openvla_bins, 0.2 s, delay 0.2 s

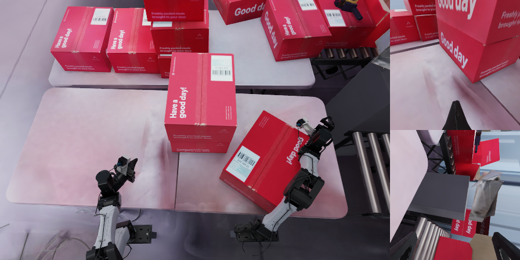R 657 -30 1174, 60 -61 53, 12 -58 -80, 94. L -283 146 1097, 47 -64 61, 87 44 -21, 0. Camera 1248, 1 -42 -91

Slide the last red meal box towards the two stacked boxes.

129 132 126 128 129 130 254 128 128 128 128 128 128 0
